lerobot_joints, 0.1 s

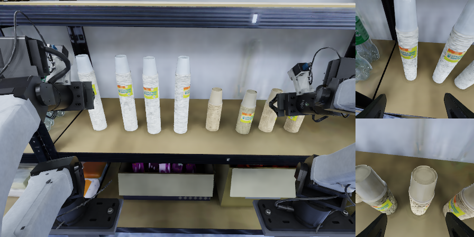R joints -25 53 24 -3 -30 -18, 298 -317 142, 88 14 -46, 16 -99 1, 79. L joints 18 18 29 -36 12 5, 215 303 204, 91 8 -41, 9 -100 1, 78. Camera -252 26 430, 84 0 -53, 1 -100 1
{"right_j1.pos": -25.2, "right_j2.pos": 53.3, "right_j3.pos": 23.5, "right_j4.pos": -2.6, "right_j5.pos": -29.9, "right_j6.pos": -18.3, "right_grip.pos": 86, "left_j1.pos": 17.7, "left_j2.pos": 18.1, "left_j3.pos": 29.1, "left_j4.pos": -35.9, "left_j5.pos": 11.6, "left_j6.pos": 4.9, "left_grip.pos": 84}

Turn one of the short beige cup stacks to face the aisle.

{"right_j1.pos": -25.2, "right_j2.pos": 53.3, "right_j3.pos": 23.5, "right_j4.pos": -2.7, "right_j5.pos": -29.9, "right_j6.pos": -18.3, "right_grip.pos": 85, "left_j1.pos": 18.1, "left_j2.pos": 18.0, "left_j3.pos": 31.5, "left_j4.pos": -36.4, "left_j5.pos": 12.9, "left_j6.pos": 5.3, "left_grip.pos": 85}
